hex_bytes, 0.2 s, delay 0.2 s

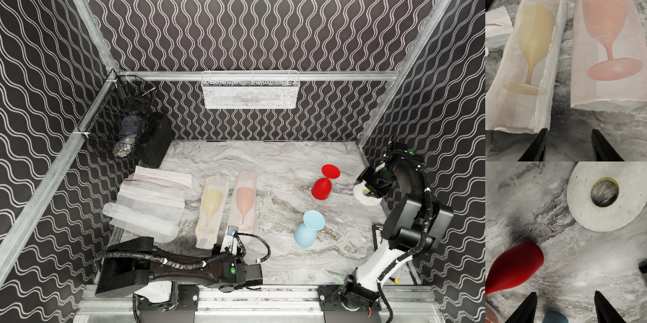R 480 772 483, -12 97 22, 71 24 -66, 59. L -60 820 273, -10 64 76, 97 23 -7, 42. Camera 908, 0 78 63, 100 0 0

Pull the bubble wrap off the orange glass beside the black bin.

88781B81C7AC8857425FF8008008008008008008FC
